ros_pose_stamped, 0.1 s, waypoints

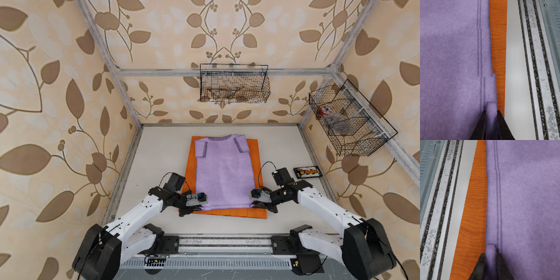R 149 -139 97, -6 70 -71, 100 2 -6, 12. L 136 117 95, -3 -70 -71, -100 -1 6, 12. Camera -124 60 913, 63 1 -78, 1 -100 -1
right_pose: {position: {x: 0.1491, y: -0.1389, z: 0.0968}, orientation: {x: -0.654, y: -0.653, z: -0.246, w: 0.292}}
right_gripper: {position: 0.0116}
left_pose: {position: {x: 0.1361, y: 0.1167, z: 0.0948}, orientation: {x: 0.666, y: -0.642, z: 0.252, w: 0.285}}
left_gripper: {position: 0.0115}

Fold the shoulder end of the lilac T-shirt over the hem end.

right_pose: {position: {x: 0.1146, y: -0.1390, z: 0.1053}, orientation: {x: -0.652, y: -0.656, z: -0.244, w: 0.291}}
right_gripper: {position: 0.0000}
left_pose: {position: {x: 0.1078, y: 0.1171, z: 0.1047}, orientation: {x: 0.668, y: -0.640, z: 0.250, w: 0.285}}
left_gripper: {position: 0.0000}
